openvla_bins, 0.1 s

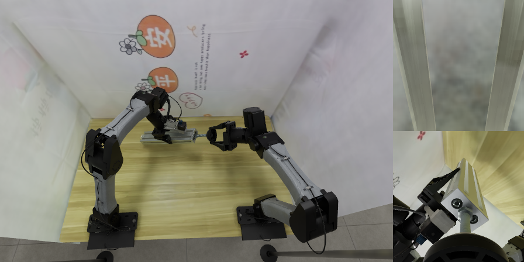R 63 18 823, -84 0 54, 11 98 16, 58. L -110 25 931, 42 60 68, -28 80 -53, 60. Camera 949, 1 -51 -86

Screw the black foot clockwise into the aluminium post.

128 128 128 128 128 128 50 129 128 128 128 128 128 53
